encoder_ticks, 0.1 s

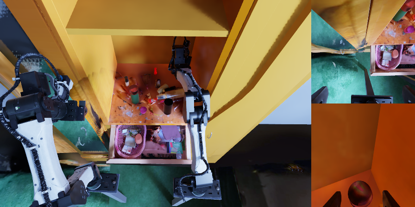R joints 11 144 126 -12 26 15, 681 -170 152, 85 -28 -44, -32 -95 -2, 52. L joints 22 63 92 -91 10 18, 192 278 319, 50 0 -87, 2 -100 1, 94. Camera -127 -37 895, 54 2 -84, 5 -100 2
2173,3685,3485,1910,2344,2220,52,2303,2762,3094,1010,2167,2256,94

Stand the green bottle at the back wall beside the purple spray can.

2184,3581,3404,1900,2334,2215,54,2303,2762,3094,1010,2167,2256,94
